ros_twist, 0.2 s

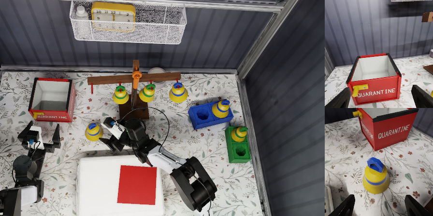R 420 64 81, 44 75 -49, 86 -51 0, 75. L 415 289 159, 99 -13 0, -13 -99 -7, 92. Camera 2 -2 1205, 42 -13 -90, -6 -99 12

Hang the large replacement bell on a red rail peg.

right_twist: {linear: {x: 0.015, y: 0.090, z: -0.039}, angular: {x: 0.04, y: -0.01, z: -0.38}}
right_gripper: {position: 0.076}
left_twist: {linear: {x: 0.000, y: 0.000, z: 0.000}, angular: {x: 0.00, y: 0.00, z: 0.00}}
left_gripper: {position: 0.092}
